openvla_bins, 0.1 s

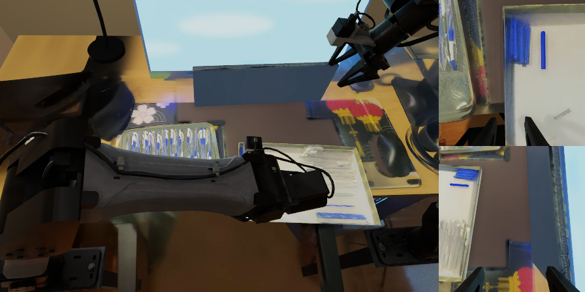R 286 -180 613, -56 44 70, -7 -86 50, 68. L 60 101 574, -2 8 100, 100 6 2, 33. Camera 595, 4 -51 -86

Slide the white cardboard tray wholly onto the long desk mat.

136 134 125 127 129 131 191 128 128 128 129 128 127 89
